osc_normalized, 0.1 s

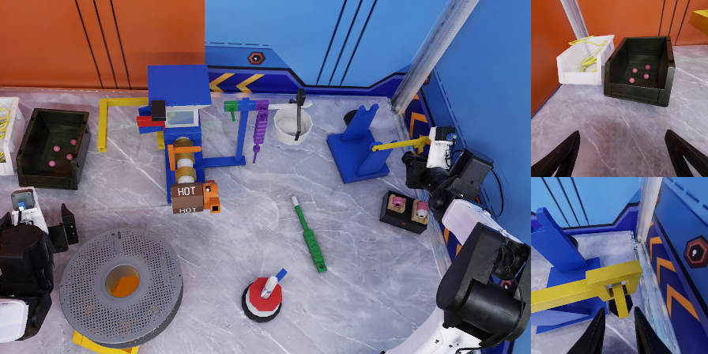R 481 -508 105, 85 -3 -52, -7 -100 -5, 32. L 378 325 67, 89 26 -38, 23 -97 -13, 94. Camera 6 2 847, 50 -16 -85, -9 -99 14

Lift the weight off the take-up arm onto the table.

[0.000, -0.001, -0.002, 0.000, 0.000, 0.000, 0.32, 0.000, 0.000, 0.000, 0.000, 0.000, 0.000, -1.00]
